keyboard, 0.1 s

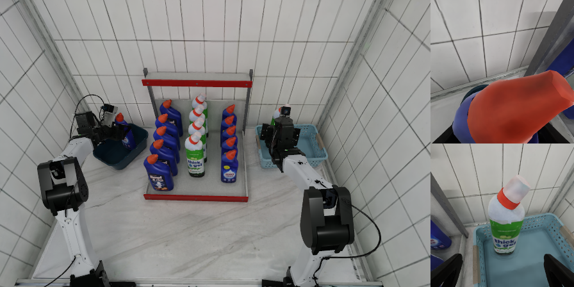R 253 680 653, 20 39 90, 98 -1 -22, 91. L -417 758 745, 39 45 80, 91 -9 -39, 67. Camera 900, 0 76 65, 100 0 0

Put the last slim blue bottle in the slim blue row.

R> d2 f1 w1 L> r3 x41
